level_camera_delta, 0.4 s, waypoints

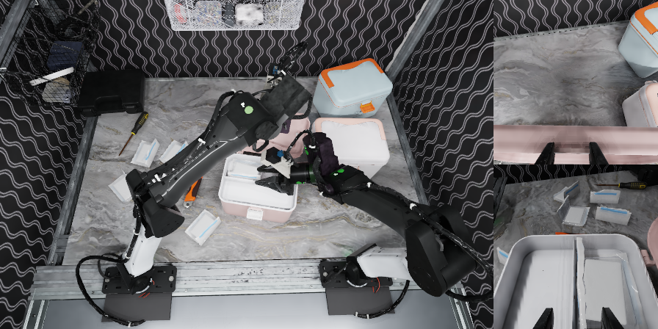R 47 742 348, -89 44 13, 15 3 99, 38. L 65 602 464, 11 69 71, 99 1 -16, 31. Camera 897, 1 89 46, 100 -1 0

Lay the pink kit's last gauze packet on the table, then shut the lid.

R473512508501502501501 L500500500500500500496
